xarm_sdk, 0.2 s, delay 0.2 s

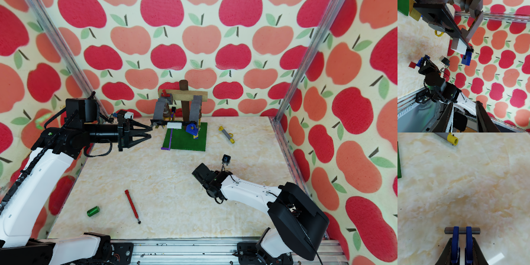R 285 -169 74, 62 -33 -72, -42 -91 5, 21. L 294 115 379, 28 -90 -32, 21 -27 94, 29. Camera -59 -56 798, 65 0 -76, 0 -100 0
right.set_servo_cartesian([284.7, -168.8, 73.6, 175.7, -44.1, -21.7])
right.set_gripper_position(187)
left.set_servo_cartesian([294.2, 115.4, 379.4, 109.1, 6.7, 19.7])
left.set_gripper_position(259)

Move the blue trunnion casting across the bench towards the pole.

right.set_servo_cartesian([270.9, -129.0, 62.4, 179.9, -45.6, -12.7])
right.set_gripper_position(0)
left.set_servo_cartesian([294.3, 115.4, 379.1, 109.1, 6.7, 19.7])
left.set_gripper_position(251)
